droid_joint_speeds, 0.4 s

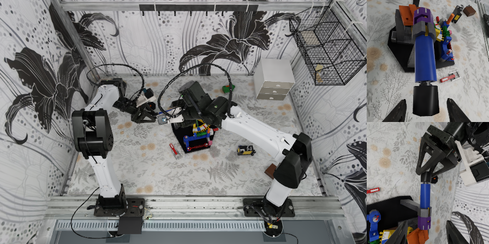R joints 50 102 96 -38 -3 -65, 311 80 250, 42 58 -70, 75 22 63, 50. L joints 2 116 92 -74 53 78, 363 187 146, -5 -78 -62, -94 -17 29, 49. Camera -125 39 903, 52 1 -86, 0 -100 -1

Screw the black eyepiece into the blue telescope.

[0.00, 0.00, 0.00, 0.00, 0.00, 0.00, 0.45, -0.05, -0.02, -0.09, 0.14, 0.00, -0.09, 0.45]
